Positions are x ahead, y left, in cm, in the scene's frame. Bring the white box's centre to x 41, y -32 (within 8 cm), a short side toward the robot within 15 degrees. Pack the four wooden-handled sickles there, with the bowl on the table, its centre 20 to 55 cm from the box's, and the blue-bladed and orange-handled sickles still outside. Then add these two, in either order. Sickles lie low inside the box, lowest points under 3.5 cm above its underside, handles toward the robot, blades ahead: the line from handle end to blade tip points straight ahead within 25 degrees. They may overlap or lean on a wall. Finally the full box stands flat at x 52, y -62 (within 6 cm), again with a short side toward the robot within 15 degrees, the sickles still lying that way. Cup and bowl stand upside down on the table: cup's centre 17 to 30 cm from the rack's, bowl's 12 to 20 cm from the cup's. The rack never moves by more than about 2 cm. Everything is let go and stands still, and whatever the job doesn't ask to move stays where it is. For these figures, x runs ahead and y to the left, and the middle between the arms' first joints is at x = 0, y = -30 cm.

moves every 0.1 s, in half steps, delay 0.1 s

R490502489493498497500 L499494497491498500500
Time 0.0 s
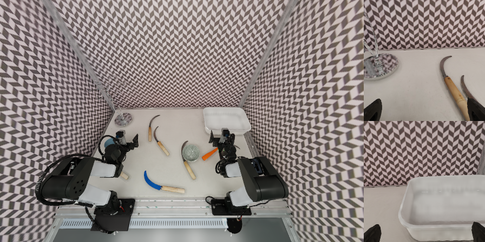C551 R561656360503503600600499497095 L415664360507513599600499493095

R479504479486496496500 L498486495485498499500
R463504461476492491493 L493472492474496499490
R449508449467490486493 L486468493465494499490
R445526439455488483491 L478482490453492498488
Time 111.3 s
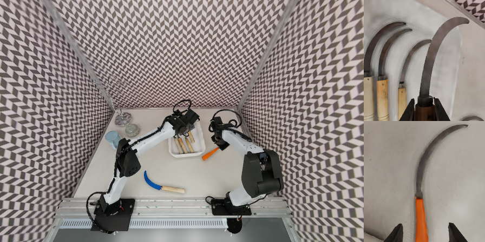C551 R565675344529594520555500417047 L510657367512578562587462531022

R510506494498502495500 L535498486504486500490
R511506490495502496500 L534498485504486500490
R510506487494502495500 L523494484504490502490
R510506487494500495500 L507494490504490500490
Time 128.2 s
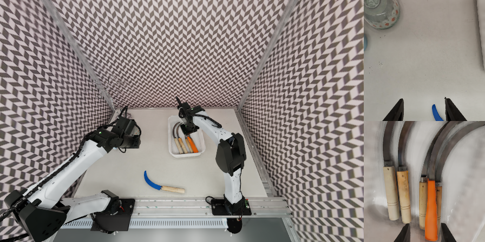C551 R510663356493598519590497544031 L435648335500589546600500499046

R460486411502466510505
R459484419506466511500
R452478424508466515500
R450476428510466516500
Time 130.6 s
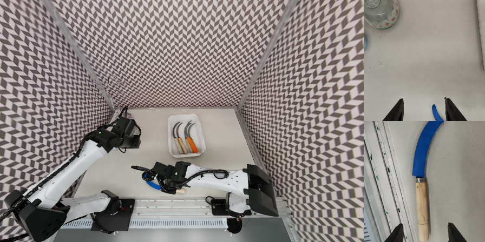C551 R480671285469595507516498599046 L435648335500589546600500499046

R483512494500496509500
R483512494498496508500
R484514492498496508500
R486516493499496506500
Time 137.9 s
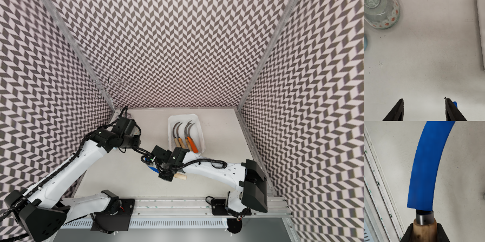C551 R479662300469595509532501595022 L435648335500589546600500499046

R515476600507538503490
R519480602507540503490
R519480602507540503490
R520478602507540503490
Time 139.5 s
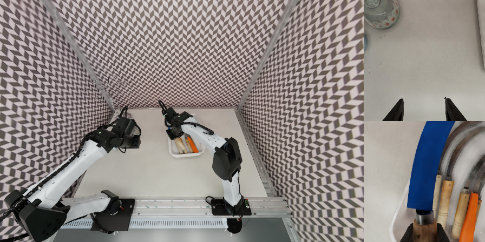C551 R489660355483594528586500551022 L435648335500589546600500499046

R524482549507524499490
R521490536507518499490
R518498528507514499490
R514502527507512499490
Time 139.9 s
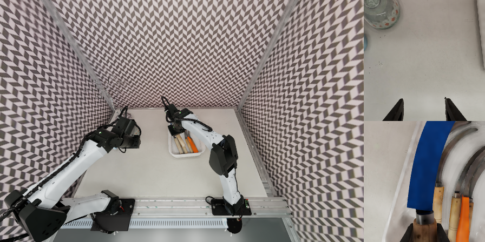C551 R491661359486595529590500544022 L435648335500589546600500499046

R513506528507512499490
R511510527509510500490
R513512528509510500490
R513512528510510498490
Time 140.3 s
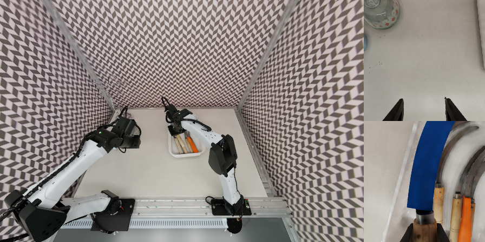C551 R491664359486595528590500543022 L435648335500589546600500499046

R512504530509510500490
R511500527511510501490
R512498526509508500490
R511496523509508500490
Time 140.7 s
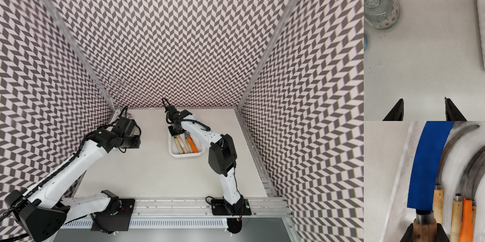C551 R491665360486595529591500542022 L435648335500589546600500499046

R511490523509508500490
R511490523509508500490
R511490523509508500490
R511490523509508500490
R511490523509508500490
R510492520509506500490
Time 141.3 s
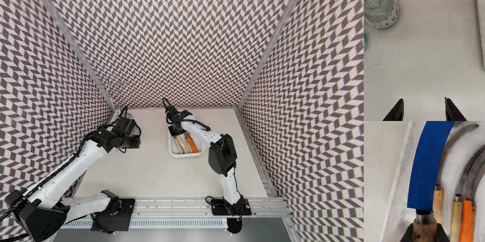C551 R492665361487594530591500541022 L435648335500589546600500499046

R507492514507504499490
R503494508
R501496503
R500496500
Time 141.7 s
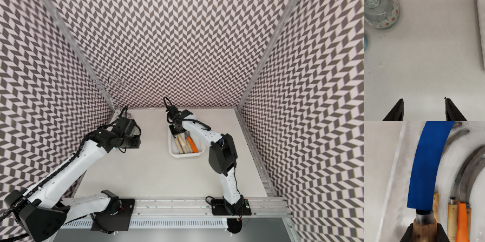C551 R493665363488594532592498539022 L435648335500589546600500499046

R500496500
R500496500
R500496500
R500496500
hold
hold
R500496500
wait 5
R504520502
R505546504
R506570505
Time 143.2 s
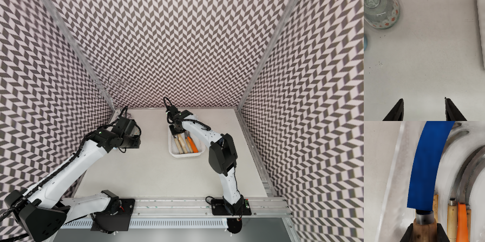C551 R493668363489594532592498539022 L435648335500589546600500499046

R504574511
R500568518505500504490
R496560518506498505490
R492560516505498504490
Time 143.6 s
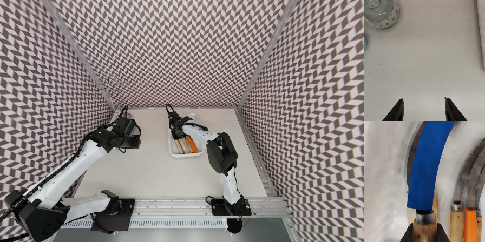C551 R495680363490594532593498537022 L435648335500589546600500499046

R492562512
R493562510
R495544506
R495526506
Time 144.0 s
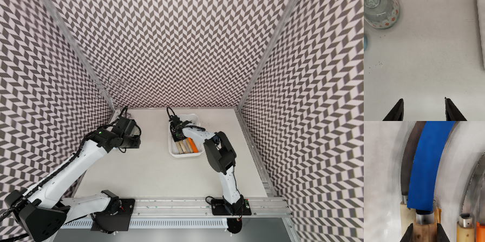C551 R495688364489594533593498537022 L435648335500589546600500499046

R494512504502496501514
R495510502502496501513
R498510499500496500512
R502514496
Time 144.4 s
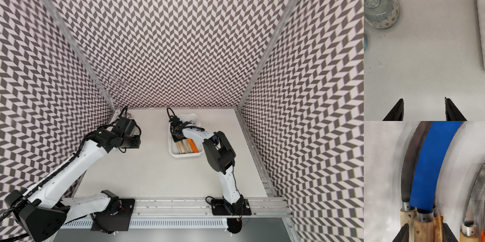C551 R494688365487593535593499537034 L435648335500589546600500499046

R503514493495496497500
R504514491495496497500
R504514491495496497500
R504514491495496497500
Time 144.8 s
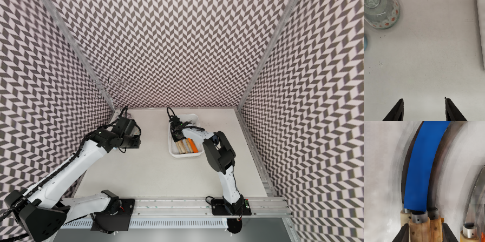C551 R494688365487593535593499537034 L435648335500589546600500499046

R504490491495496497500
R504466491495496497500
R502420490495496497500
R501378494
R511350494500498500500
R527342489501500503500
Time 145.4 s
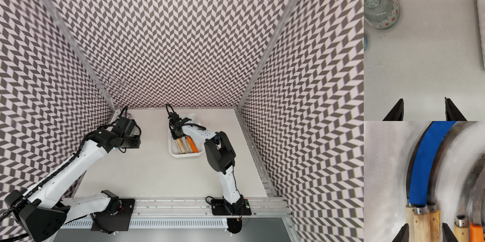C551 R493675367487593535593499537034 L435648335500589546600500499046

R561382482505506504500
R584424482506512507500
R597460482507514508500
R564482490506508507500
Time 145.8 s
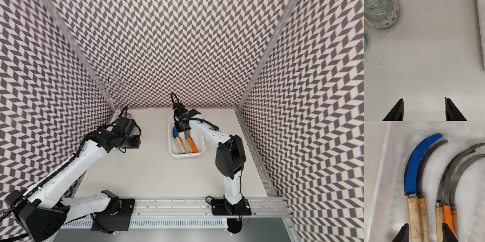C551 R505660366487591540595500530034 L435648335500589546600500499046

R553482501512508512507
R554480508517508515507
R569476504521510516500
R550468510519508516500
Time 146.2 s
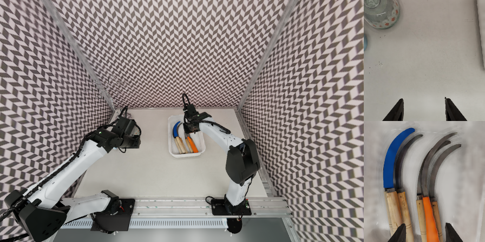C551 R517661365489589545598502522040 L435648335500589546600500499046

R548466516523508517500
R543472516521506516500
R546482506519504516500
R543478511517504515500
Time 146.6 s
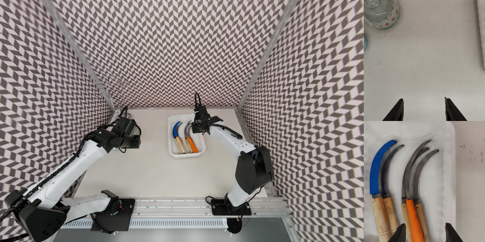C551 R528659366488584553599506514040 L435648335500589546600500499046

R526476510516500512500
R507486512515498511500
R499498511511496510500
R495504511507496508500
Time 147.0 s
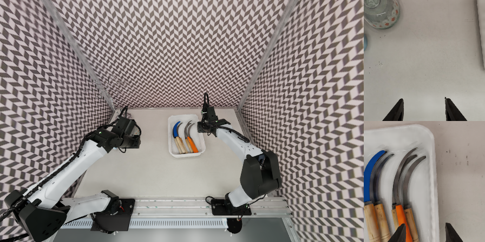C551 R533659368487580558599509510040 L435648335500589546600500499046

R495504511508496506500
R497504512506496505500
R498510508505496504500
R498510508505496504500
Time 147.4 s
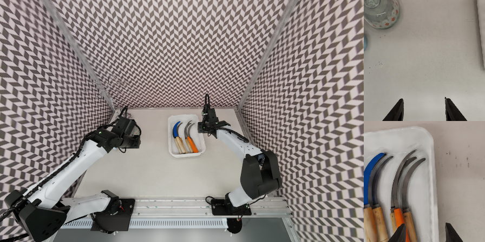C551 R534660369486579560599510509040 L435648335500589546600500499046

R497512507505496504500
R493510506503494504500
R491504505503494504500
R489502504501494503500
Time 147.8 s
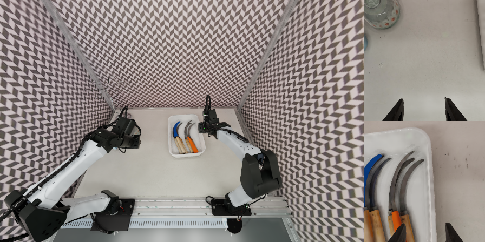C551 R535661370486578561599511509040 L435648335500589546600500499046

R490504502501494503500
R491504500499494502500
R491504500499494502500
R491506500499494502500
R491506500499494502500
R491506500499494502500
R491504500499494502500
R491506500499494502500
R493506501499494502500
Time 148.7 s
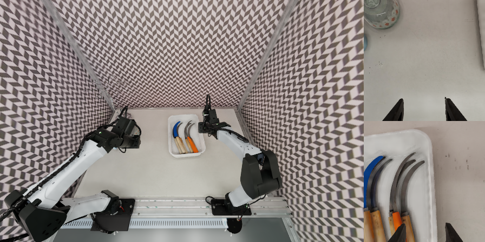C551 R534661370485577561599511510040 L435648335500589546600500499046

R493504501
R496506500
R496506500
R496506500
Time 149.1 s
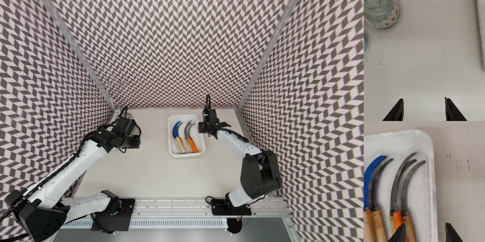C551 R534661370485577561599511510040 L435648335500589546600500499046

R496506500
R496506500
R496506500
R496506500
R496506500
R496506500
R496506500
R496506498
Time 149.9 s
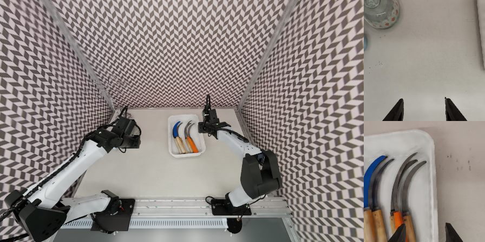C551 R534661370484577561599512511040 L435648335500589546600500499046

R498506499
hold
hold
R502512501494500499500
R504522502486500498500
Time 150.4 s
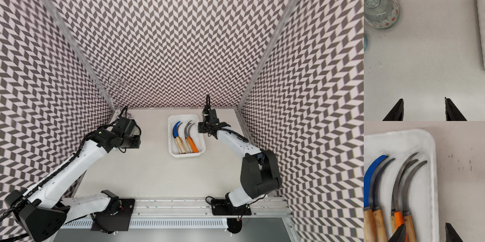C551 R533661370483577561599512512040 L435648335500589546600500499046

R505536504475498497500
R508540506466498497500
R508542506464498496500
R509550500461498497500
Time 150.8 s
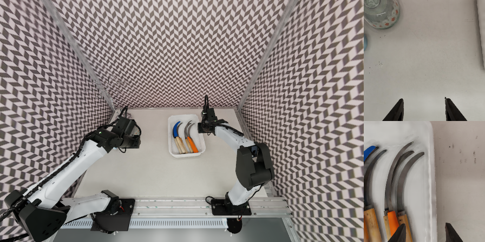C551 R535669373485585550599512510040 L435648335500589546600500499046

R506554492469498496500
R502554490478498499500
R500548491487498499500
R497544496494498499500
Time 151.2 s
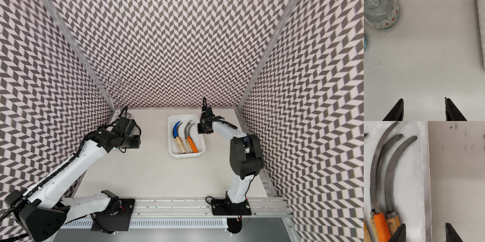C551 R535678373485591539599512510040 L435648335500589546600500499046

R498548499
R498552499
R497536501
R499516502
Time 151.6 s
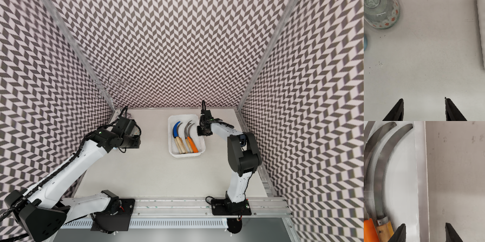C551 R535685372486592537599511510040 L435648335500589546600500499046

R499502502502500501460
R498500499500500500460
R499502497497500501481
R504502495499500497494
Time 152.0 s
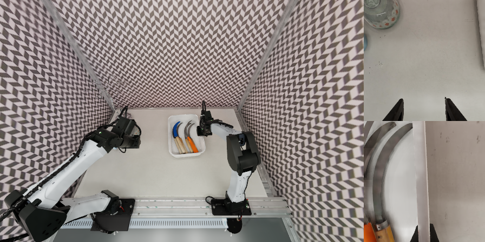C551 R534685373484591538599514509006 L435648335500589546600500499046

R504502495499500497494
R504502495498500495494
R504502495
R506502496
R526490501
R548478507
R572478512499502497494
R600478518499504493494
R593478519501506489494
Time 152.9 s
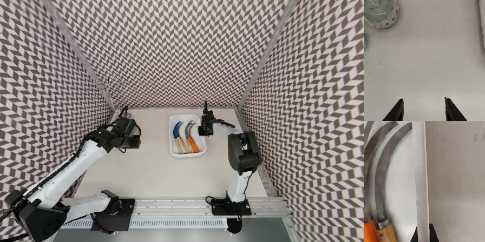C551 R539685373480591536598517510006 L435648335500589546600500499046

R595478525502506490494
R592478530504506491494
R578478528505504489494
R587476532505506489494
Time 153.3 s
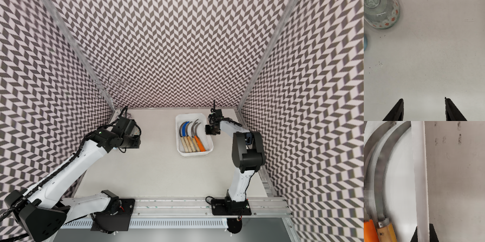C551 R551685375481592535598517507006 L435648335500589546600500499046

R597476534507506490494
R584476533507506490494
R593476533507508490494
R599476533507508490494
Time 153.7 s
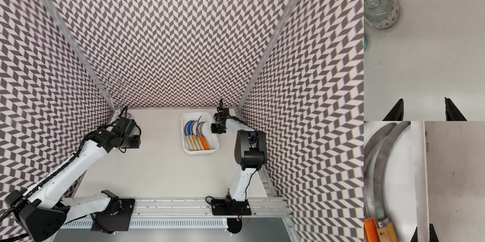C551 R561685377482592535598517504006 L435648335500589546600500499046

R584476533507506490494
R595476534507508490494
R599476533507508490494
R587474532507506490494
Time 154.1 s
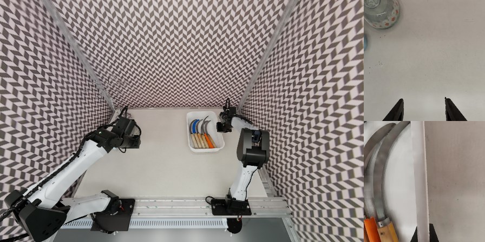C551 R572685380483592535598517502006 L435648335500589546600500499046

R596474532507508490494
R600474532507508490494
R586474529507506490494
R594474531507508490494
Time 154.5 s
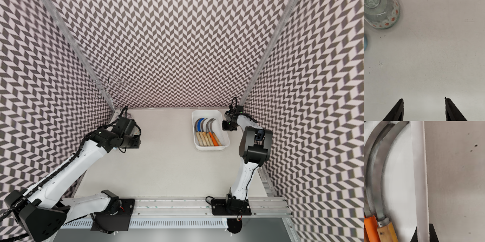C551 R583685383484592536598517500006 L435648335500589546600500499046

R600474532507508490494
R584474528507506490494
R577486523507506490494
R568496519507506490494
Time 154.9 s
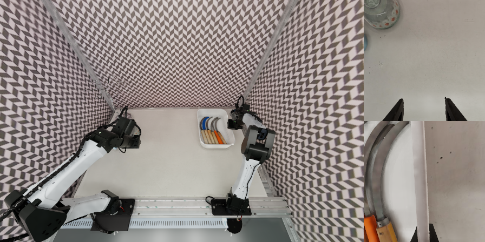C551 R592685386485592536598517497006 L435648335500589546600500499046

R551496519507502490494
R543496516505502489494
R538496513504504491494
R536496513504504491494
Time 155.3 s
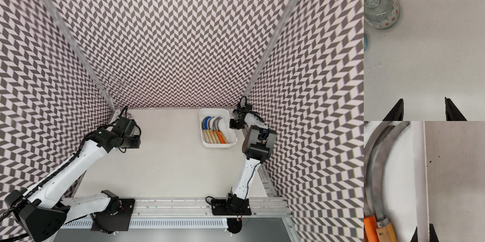C551 R594685387484592537598518498006 L435648335500589546600500499046

R536494513504504491534
R536496513504504491534
R532494511504504491523
R515494505501502494500
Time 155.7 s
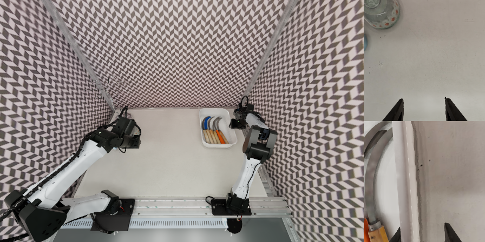C551 R598685388488591539599515497039 L435648335500589546600500499046

R507494503
R507494503
R507494503
R506494505
R505472503
R506448501
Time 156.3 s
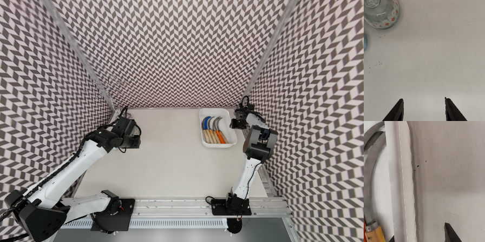C551 R599685388488591539599515497039 L435648335500589546600500499046

R506408496
R505376489
R488364464506500496500
R472366434511500496500
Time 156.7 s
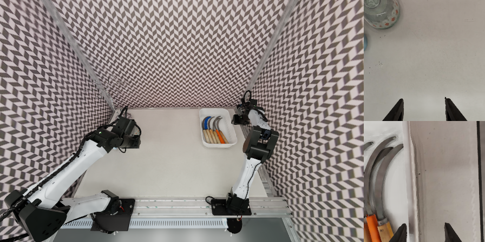C551 R600671390491590542599511497039 L435648335500589546600500499046

R454392410516502494500
R448412414524502491500
R451432426529502489500
R466454464526502492500
